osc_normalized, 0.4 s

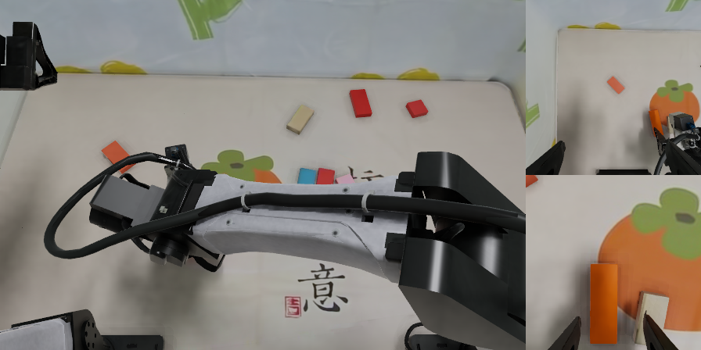R 201 148 51, 40 9 -91, 22 -97 0, 55. L 275 319 310, 43 -3 -90, -2 -100 2, 92. Camera -3 45 619, 45 -1 -89, 0 -100 2

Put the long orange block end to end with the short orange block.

[0.004, 0.028, -0.067, -0.003, 0.003, -0.001, -0.18, 0.000, 0.000, 0.000, 0.000, 0.000, 0.000, -1.00]
